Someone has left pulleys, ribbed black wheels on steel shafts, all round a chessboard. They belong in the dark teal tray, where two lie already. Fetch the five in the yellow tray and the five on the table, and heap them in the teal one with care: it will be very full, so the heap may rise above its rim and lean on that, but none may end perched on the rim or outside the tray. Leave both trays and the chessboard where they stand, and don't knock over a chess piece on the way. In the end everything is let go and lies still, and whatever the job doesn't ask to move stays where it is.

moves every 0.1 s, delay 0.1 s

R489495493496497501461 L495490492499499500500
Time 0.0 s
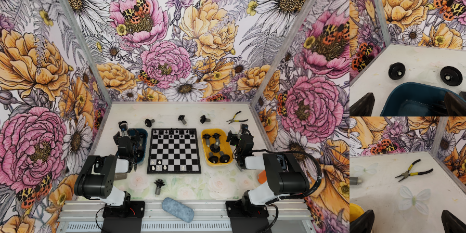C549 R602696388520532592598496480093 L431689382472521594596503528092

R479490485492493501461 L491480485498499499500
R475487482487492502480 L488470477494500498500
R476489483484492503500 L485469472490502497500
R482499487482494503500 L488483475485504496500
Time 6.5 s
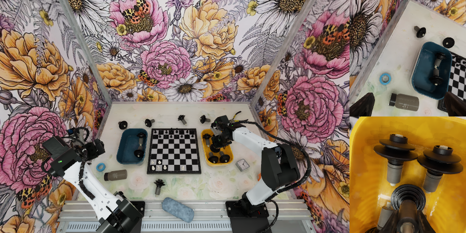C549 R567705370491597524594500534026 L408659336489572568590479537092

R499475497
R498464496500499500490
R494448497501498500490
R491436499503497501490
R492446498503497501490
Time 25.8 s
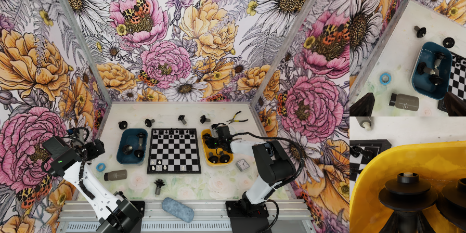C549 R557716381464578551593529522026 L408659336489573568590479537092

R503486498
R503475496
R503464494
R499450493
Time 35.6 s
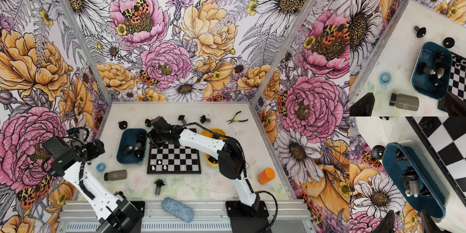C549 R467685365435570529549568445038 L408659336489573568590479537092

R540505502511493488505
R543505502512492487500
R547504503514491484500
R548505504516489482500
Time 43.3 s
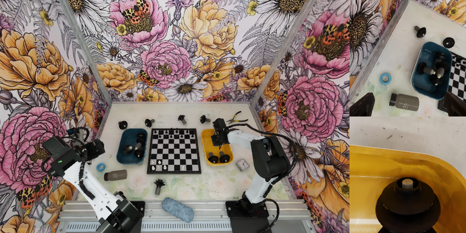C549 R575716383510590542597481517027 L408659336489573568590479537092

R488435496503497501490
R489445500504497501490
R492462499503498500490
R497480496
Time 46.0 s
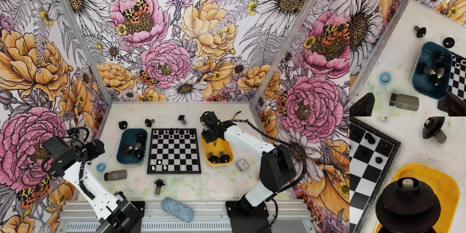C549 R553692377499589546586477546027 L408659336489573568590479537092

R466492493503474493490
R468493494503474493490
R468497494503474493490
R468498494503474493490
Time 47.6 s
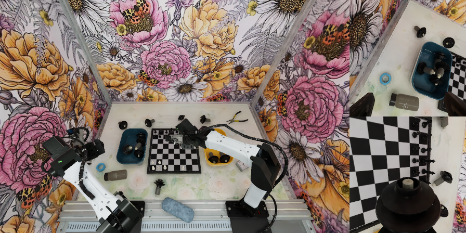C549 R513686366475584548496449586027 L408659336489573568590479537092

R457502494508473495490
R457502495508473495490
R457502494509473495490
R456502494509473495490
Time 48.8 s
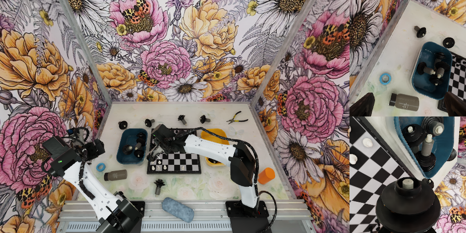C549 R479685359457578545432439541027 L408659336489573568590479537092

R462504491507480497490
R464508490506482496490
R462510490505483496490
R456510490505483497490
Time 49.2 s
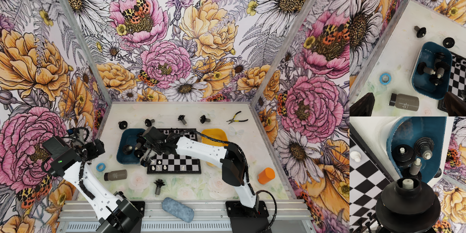C549 R467683356451576543424438521027 L408659336489573568590479537092

R457522487503485497490
R462531484501487496490
R466535486500490497490
R474532490499492497490
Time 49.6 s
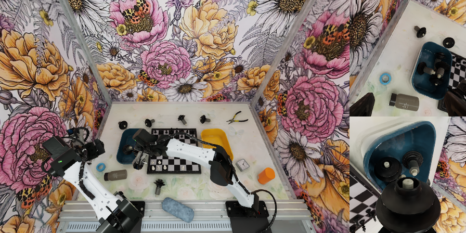C549 R454687354447574541421439507027 L408659336489573568590479537092

R483529493499495498490
R488525496499496500490
R490523497499497501490
R490523497499497501490
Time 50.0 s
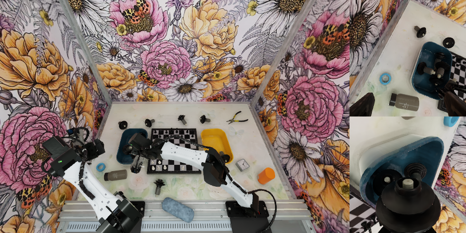C549 R450693352447575539419441504027 L408659336489573568590479537092

R491528496498497500490
R493529495498497499490
R495530496497498499490
R497528498
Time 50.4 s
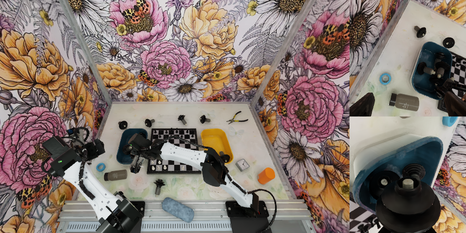C549 R449694353446575539420440503027 L408659336489573568590479537092

R497526501
R498526502498499500490
R497523501
R497522499
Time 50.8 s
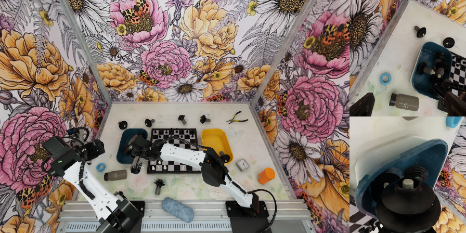C549 R449697352446575539420440503027 L408659336489573568590479537092

R496519499
R496519499
R497520499
R497520499
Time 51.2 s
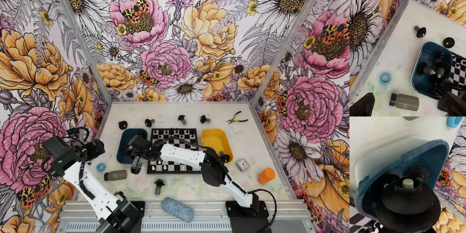C549 R449697353446574539420440503027 L408659336489573568590479537092

R498518499
R499513499
R499504500499499500514
R499498501500500501512
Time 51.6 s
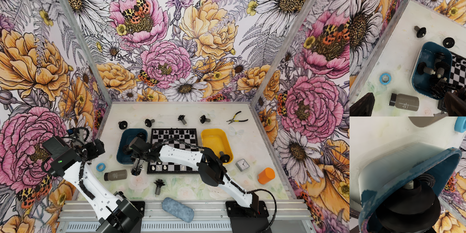C549 R449703352447576537419441504027 L408659336489573568590479537092

R500496501500500501510
R502498501
R503500500
R504500500
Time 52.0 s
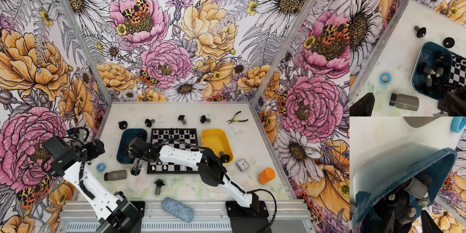C549 R447702352445575537420439503038 L408659336489573568590479537092

R504500500
R503500500
R503500499
R502499499
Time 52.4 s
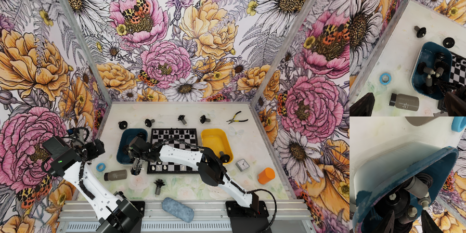C549 R448702352445575537420440503038 L408659336489573568590479537092

R501498499
R500498500
R499497500
R499496500
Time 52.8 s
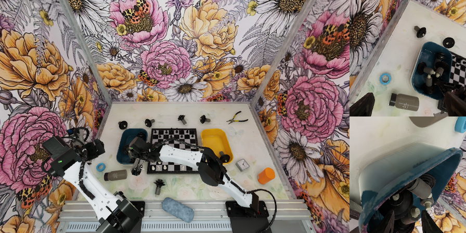C549 R449703352446576537419441504038 L408659336489573568590479537092

R499496500
R507488498
R515480496
R530468492500502501500
R541455491499504502500
R544456493497508502500
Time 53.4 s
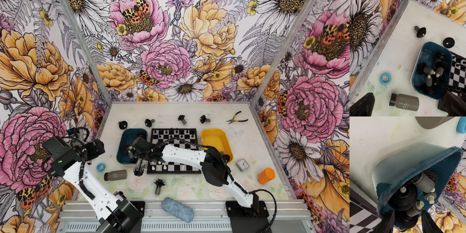C549 R456697350448577536418443504038 L408659336489573568590479537092

R544464496494511503500
R544480497491513501500
R549498497487517498505
R550505497484521497505
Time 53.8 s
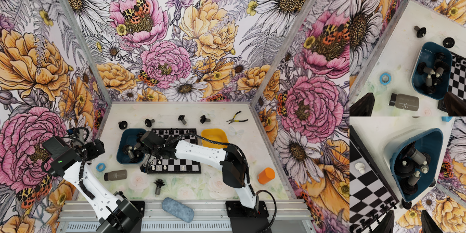C549 R467685349448576538421440513039 L408659336489573568590479537092

R536507496487517498500
R534507497487518498500
R535508497486520499500
R541511498485523498500
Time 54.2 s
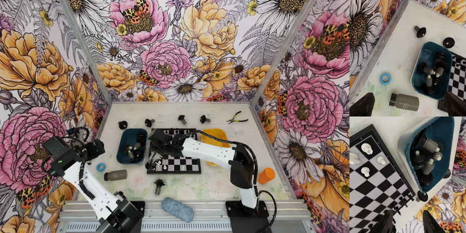C549 R478684350455581537424443533042 L408659336489573568590479537092

R544510499484526498500
R542510499484527498500
R542511498484527498500
R542513497485527498500
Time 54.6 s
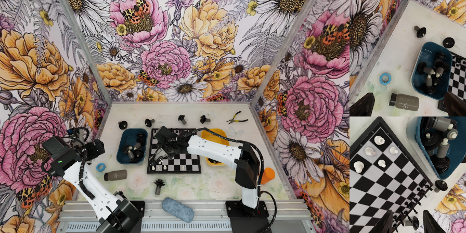C549 R490685351465587535436450559042 L408659336489573568590479537092

R543514496485527497500
R542512495486528497500
R541511495486528497500
R542512495486529497500
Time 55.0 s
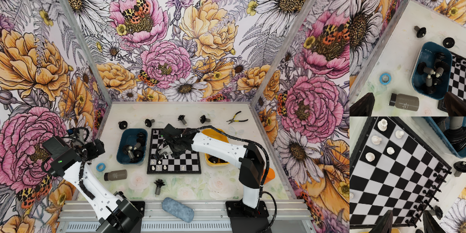C549 R499687352473591533451458577042 L408659336489573568590479537092

R542512496487529497500
R542513495487529497500
R541512494487529496500
R541512493488529496500
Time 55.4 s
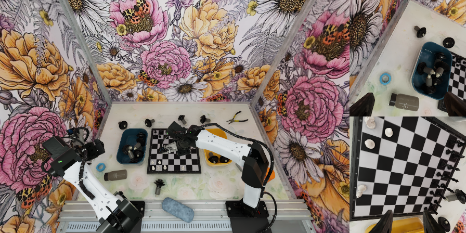C549 R510688354483594529474467591042 L408659336489573568590479537092

R540512493488529496500
R541512492488529496500
R540511492489529496500
R540511491489529495500
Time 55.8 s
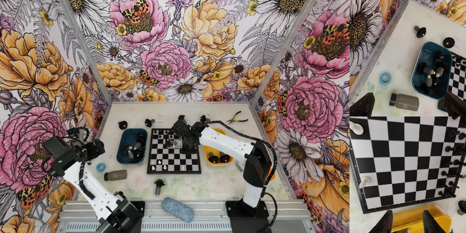C549 R521690355493597524502476597042 L408659336489573568590479537092

R539511490489529495500
R539511490489529495500
R539511490490529495500
R539511490490529494500
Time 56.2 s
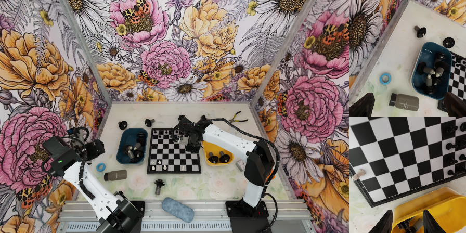C549 R529691356500598519525482595042 L408659336489573568590479537092

R538510489490529494500
R538510489490529494500
R538510488490529494500
R538511488490529493500
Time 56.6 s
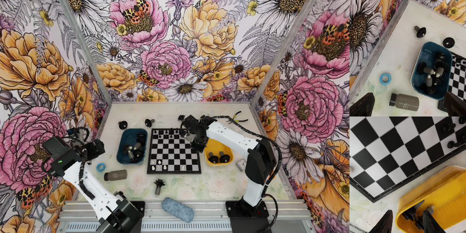C549 R540692357507599511553486584042 L408659336489573568590479537092

R537510487490529493500
R538511487491529493500
R539512487490529493500
R542512487490530493500
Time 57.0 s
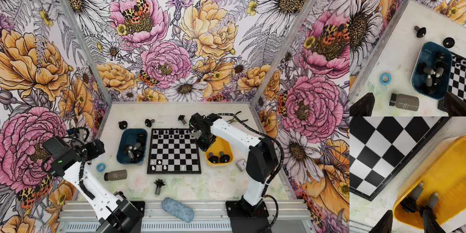C549 R549694358512599505574488566042 L408659336489573568590479537092

R543511487491529493500
R544512486491528493500
R542511485491526494500
R534508486492521495500
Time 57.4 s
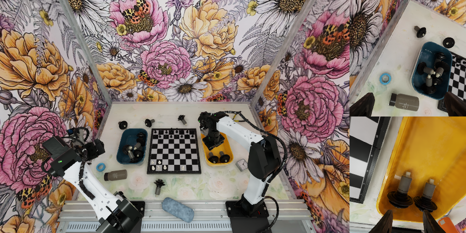C549 R560696359515599497588488546042 L408659336489573568590479537092

R528507486493516496500
R524507485494512497500
R522507484494510497500
R520506486494509497500
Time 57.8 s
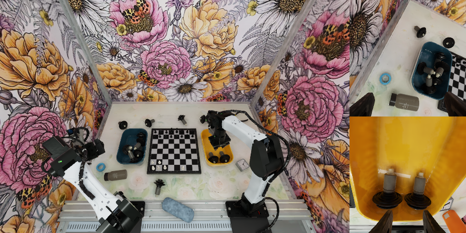C549 R568697359516598493594487531042 L408659336489573568590479537092

R516506488495508498500
R514507488495507498500
R513507487495506498500
R512506488495506498500
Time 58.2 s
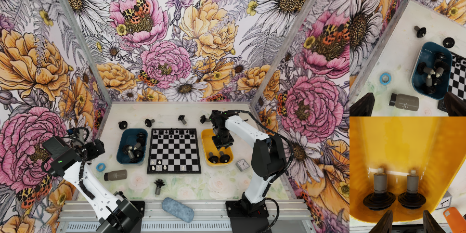C549 R573698359516598491596487524042 L408659336489573568590479537092

R512506488495506498500
R510506488495504498500
R508505487495503498500
R505505487495502498500
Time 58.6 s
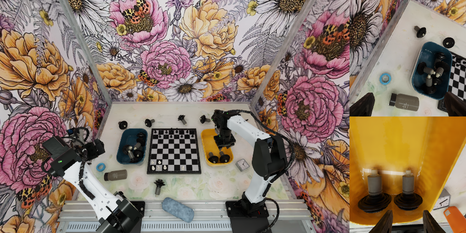C549 R575699360516598490597487521042 L408659336489573568590479537092

R504504487495502498500
R505504487495502498500
R505504487495502498500
R504503488496501499500
R503501491497501499500
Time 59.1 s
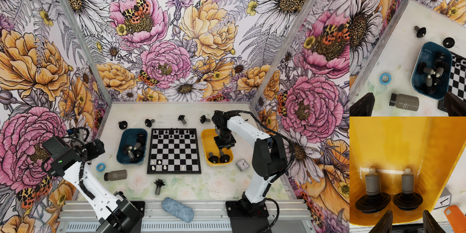C549 R575700358516598488597486521042 L408659336489573568590479537092

R502500494
R501499497
R501500498
hold
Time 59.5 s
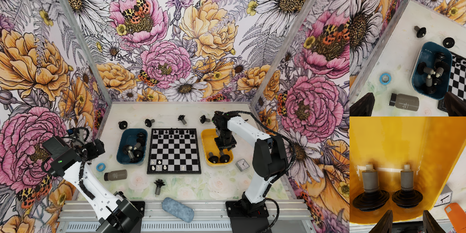C549 R576700357517598487597486520042 L408659336489573568590479537092

hold
hold
R500511503
R501521506
R502534510500498500500
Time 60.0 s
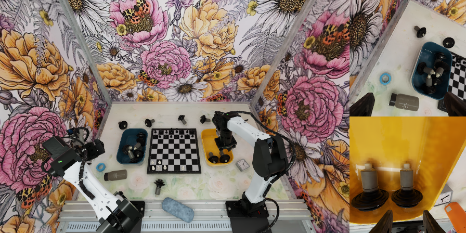C549 R576700356517598486597486520042 L408659336489573568590479537092

R502544514
R501544513
R500539512
R499527512503498501500
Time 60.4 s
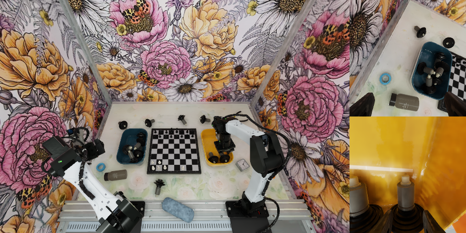C549 R578711356517597484597486519042 L408659336489573568590479537092

R499520511503498500500
R499515509
R500512507
R500510505
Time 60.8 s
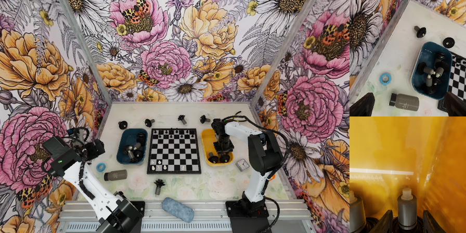C549 R578715358516598486597486519042 L408659336489573568590479537092

R500509503
R501509503
R501509503
R501508502499498499460
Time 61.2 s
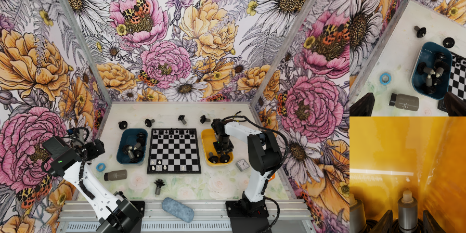C549 R577716359516598486597486519042 L408659336489573568590479537092

R501504502500498499460
R501501501500499500475
R500501501500499500475
R500501501500499500475
R498494502
R497487502500498500490
R495476503
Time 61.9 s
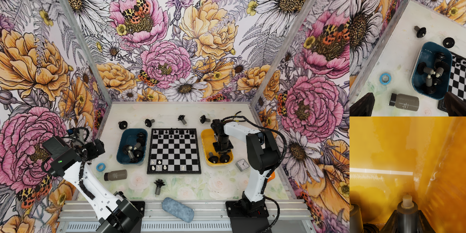C549 R578717359517598486597486520026 L408659336489573568590479537092

R493464504500497500490
R490451503500496500490
R489443500500496500490
R491454495499497499490
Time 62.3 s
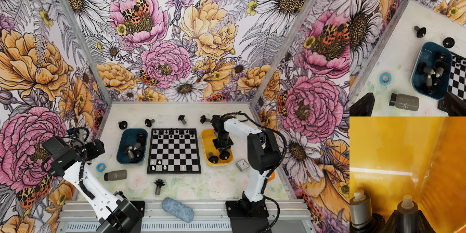C549 R576710362517598487597486522026 L408659336489573568590479537092

R496467492
R500479490
R501483493
R500483496
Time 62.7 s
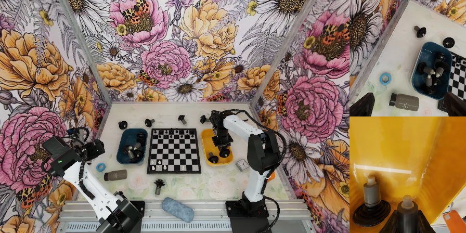C549 R574704361518597485596486525026 L408659336489573568590479537092

R499483498
R498485499
R498488500
R499494500
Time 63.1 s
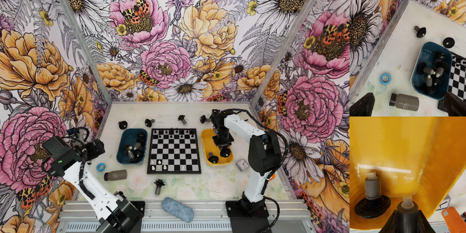C549 R574701361518597486596486525026 L408659336489573568590479537092

hold
hold
R500502501
R500502501
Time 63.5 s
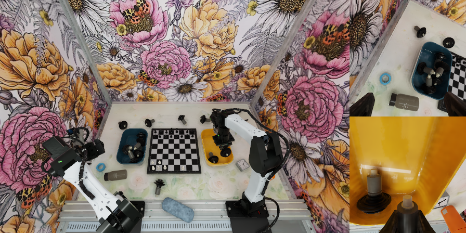C549 R574699360518597486596486525026 L408659336489573568590479537092

R491490501501498501490
R483478500501495501490
R466467499503490502490
R455464496504488502490
R454473492505489503490
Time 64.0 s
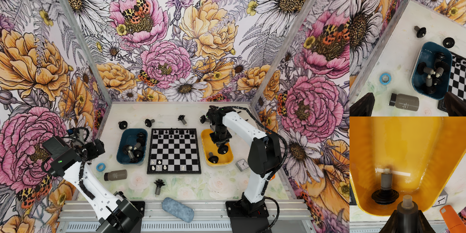C549 R564690362517598494593486533026 L408659336489573568590479537092

R457482492506492503490
R461489494506495504490
R474492498505498504490
R471492502508500507490
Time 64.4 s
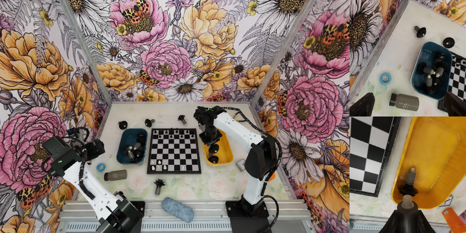C549 R552685359514599500590487542026 L408659336489573568590479537092

R465494503509500509490
R455492504512499512490
R462491505511499511490
R459490507512500514490
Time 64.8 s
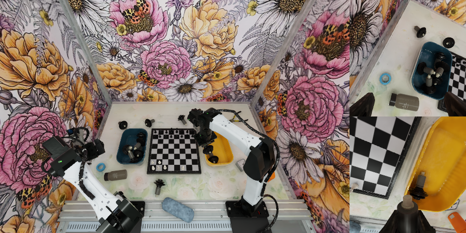C549 R541684356510599507589488544026 L408659336489573568590479537092

R456490508512501516490
R449490509513501518490
R457491507510501515490
R455492507510501517490
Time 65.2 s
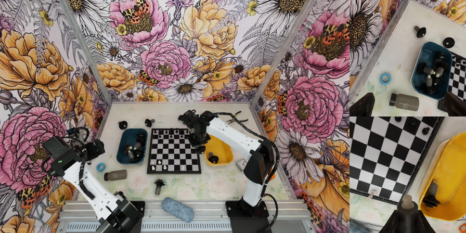C549 R532683356501599515590492543026 L408659336489573568590479537092

R453492508510502518490
R445491509511502521490
R455492508509501518490
R453494507508501519490
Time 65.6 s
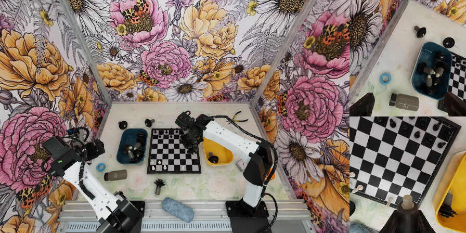C549 R521682356490597522591499542026 L408659336489573568590479537092

R451495508508502520490
R444496508508502522490
R454497507507501518490
R450498507506501519490
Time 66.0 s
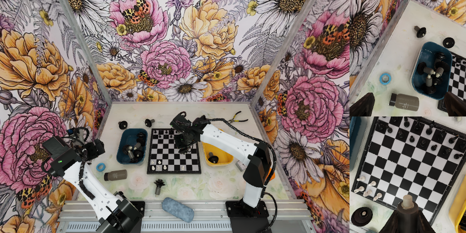C549 R509680356476593529590510542026 L408659336489573568590479537092

R448500508505501520490
R441502508505501522490
R436505507505501524490
R434505506505501525490
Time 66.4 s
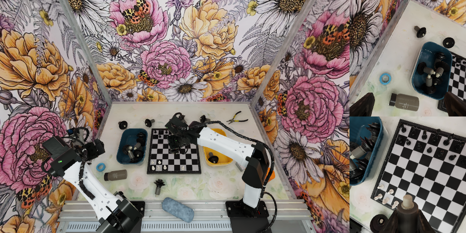C549 R497680355464588532589521541026 L408659336489573568590479537092

R434503507504501525490
R433499509504501525490
R432497509504501526490
R431494509504500526490
